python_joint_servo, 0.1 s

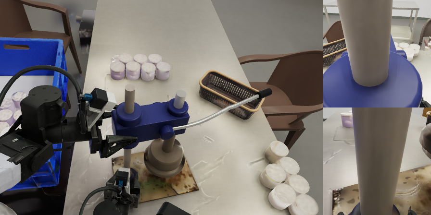R joints 63 136 60 60 64 13, 348 56 43, 99 -2 -13, -2 -100 2, 56. L joints -17 81 59 8 51 11, 349 56 310, 37 -92 -15, -93 -37 -1, 82. Camera 3 -5 786, 66 -2 -75, 9 -99 11
right.servo_j([1.101, 2.377, 1.051, 1.043, 1.115, 0.231])
right.gripper.move(0.056)
left.servo_j([-0.300, 1.411, 1.032, 0.141, 0.884, 0.189])
left.gripper.move(0.082)

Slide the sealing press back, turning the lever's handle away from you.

right.servo_j([1.101, 2.379, 1.047, 1.045, 1.086, 0.226])
right.gripper.move(0.055)
left.servo_j([-0.304, 1.411, 1.032, 0.152, 0.857, 0.168])
